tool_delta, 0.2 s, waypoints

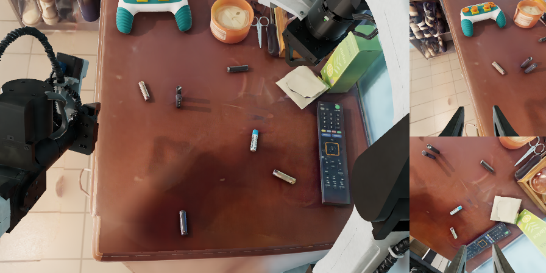R 188 535 376, -13 99 10, 69 2 72, 30. L -155 620 314, 22 61 76, 96 -2 -27, 34. Camera 732, 7 92 39, 100 -7 0

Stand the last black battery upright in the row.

R515503528501491481499 L504495490491494508499
